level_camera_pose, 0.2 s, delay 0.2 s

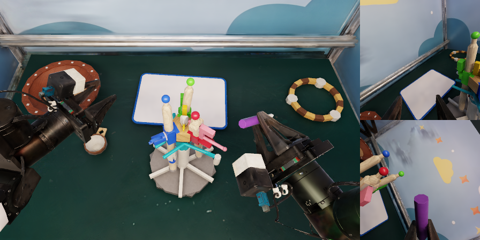R 135 355 226, -49 -11 87, 43 -89 13, 12. L -153 416 335, 64 5 77, 75 19 -64, 47. Camera 703, 1 84 54, 100 -1 0
R534589307451489587543411513012 L462604334564505577575519436047

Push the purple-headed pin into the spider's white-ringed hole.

R536581311458469586537408485000 L474596338574519565565505425033
